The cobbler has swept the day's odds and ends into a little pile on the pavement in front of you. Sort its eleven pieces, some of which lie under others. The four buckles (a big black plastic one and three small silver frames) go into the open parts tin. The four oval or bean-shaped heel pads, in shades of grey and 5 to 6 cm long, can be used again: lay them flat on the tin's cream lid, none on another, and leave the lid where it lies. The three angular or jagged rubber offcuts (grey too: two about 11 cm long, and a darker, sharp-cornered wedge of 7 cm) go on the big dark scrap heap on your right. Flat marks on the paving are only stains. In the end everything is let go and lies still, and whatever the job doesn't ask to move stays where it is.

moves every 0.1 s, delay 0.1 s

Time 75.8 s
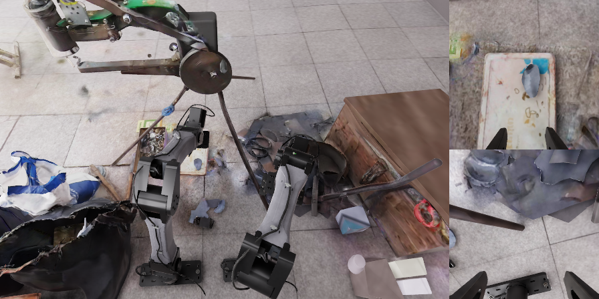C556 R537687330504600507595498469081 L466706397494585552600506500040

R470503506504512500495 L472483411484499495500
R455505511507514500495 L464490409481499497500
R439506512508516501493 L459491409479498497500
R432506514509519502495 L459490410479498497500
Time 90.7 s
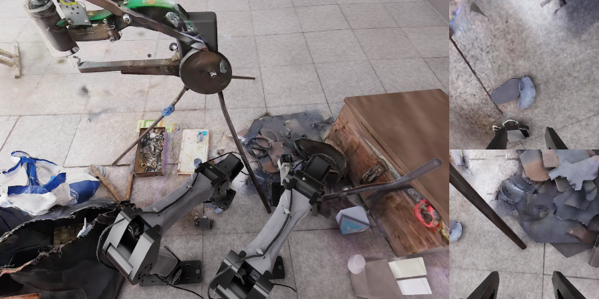C556 R538685331493592539600506504057 L489705332502599514589504455040

R502501510503498501500 L499510502503499503500
R501501509503499501500 L499510502503499503500
R501500509503499501500 L499510502502499502500
R501500509503499501500 L498510503502498502500
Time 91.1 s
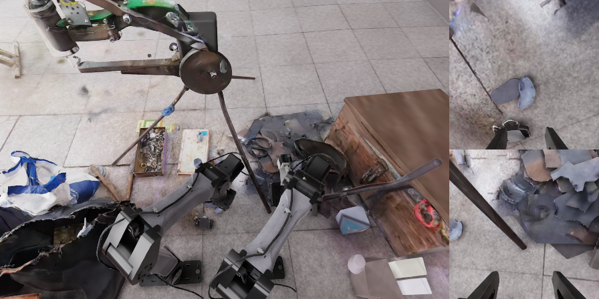C556 R538686332492592539600506505057 L489705332502599514589504455040

R501500509503499501500 L499510503502498502500
R501500509503499501500 L499510503502498502500
R501500509503499501500 L499510503502498502500
R502500508503499501500 L499510503502498502500
R502499508503499500500 L499510503502498502500
R502499506503499500500 L498508502502499502500
R502499505 L499505502
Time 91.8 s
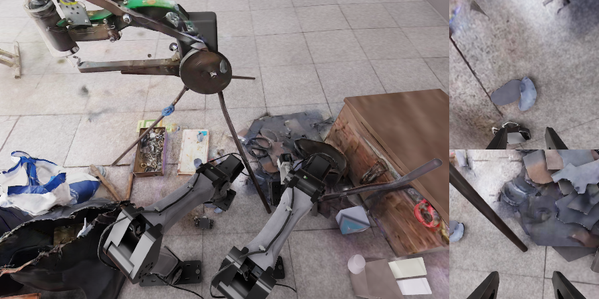C556 R538686333491591539600508506057 L489706332501599514590506456040

R502499504 L500501501
R502499503 L501501501
R502499503
R502499503
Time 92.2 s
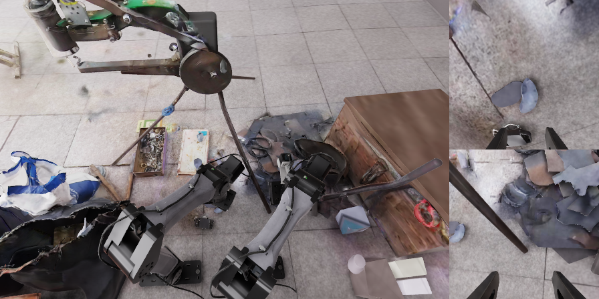C556 R538686333490591540599508507057 L489707333500599516590507457040

R502499503
R503500503
R503500503
R502500502
R502500502
R502500502
R502500502
R502500501
R502500501
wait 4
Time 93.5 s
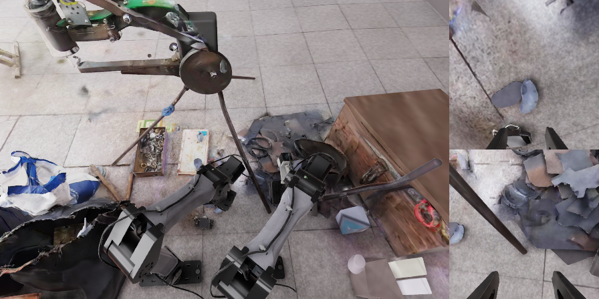C556 R538686334490591541599508507057 L489707333500599516590507456040

hold
hold
hold
L499500501500491499539
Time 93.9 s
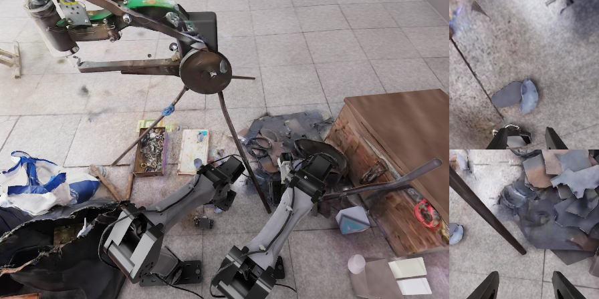C556 R539686334490591541599507507057 L489707333500599516590507456040

L499501502501482499539
L502499505502472497521
L506495509503466495500
L502496506501463496500
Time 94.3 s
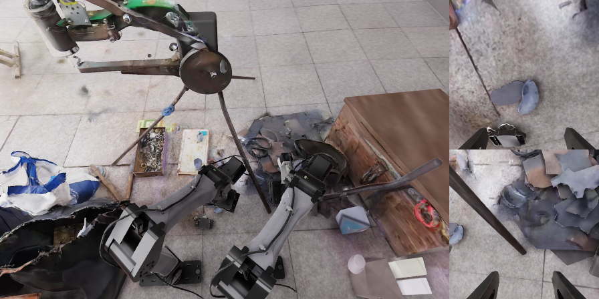C556 R539686334490591541599507507057 L489708333498599516596507472078

L498497503500462498500
L498496502500462498500
L499497502501462498500
L499497502501463499500
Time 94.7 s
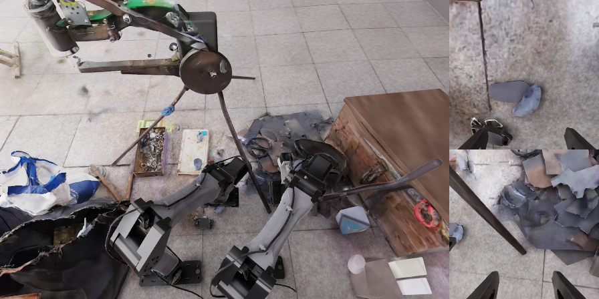C556 R539686334490591541599507507057 L489710334495599514600504507079

L498497502501463499500
L498497502501462499500
L497498502501462499500
L498499502501462499500
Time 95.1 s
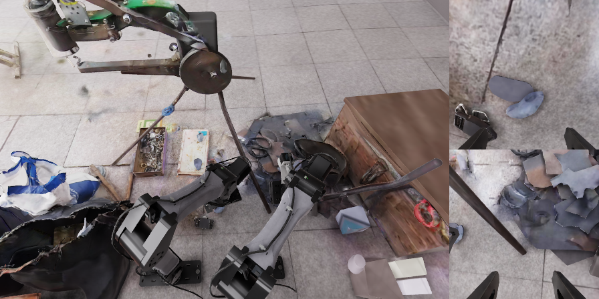C556 R539686334490591541599507507057 L490712334492599513591502542079

L498500501501462499500
L502502506502464497500
L507504511504465495500
L504513508503473497500
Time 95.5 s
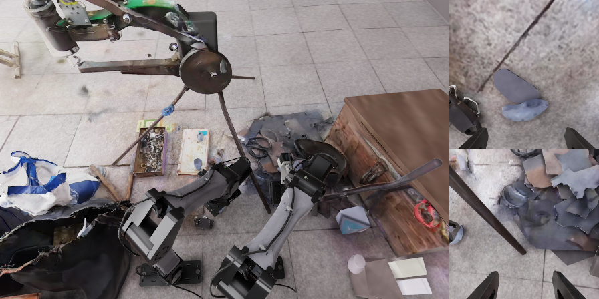C556 R539686334490591541599507507057 L490715335490599510571500571079

L500521505502480499500
L497523502501489500500
L494523498499495502500
L495515499499498502500
